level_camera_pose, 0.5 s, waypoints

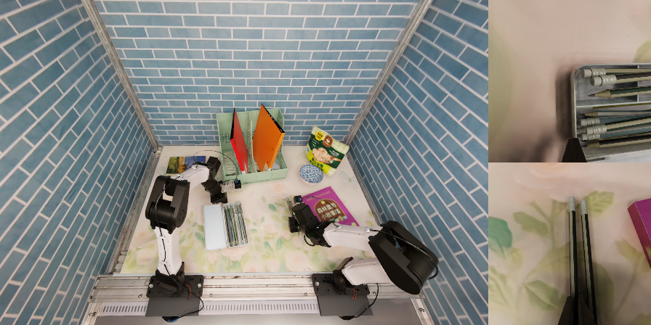R 239 866 389, -9 78 62, 99 -1 16, 5. L -78 846 461, 40 91 -8, 18 -16 -97, 0. Camera 885, 1 77 64, 100 -1 0
R560717347491578562599499516005 L480712365540591492518484403000

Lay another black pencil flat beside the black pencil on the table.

R559717347489578562599500517000 L480714364538592490518482403000
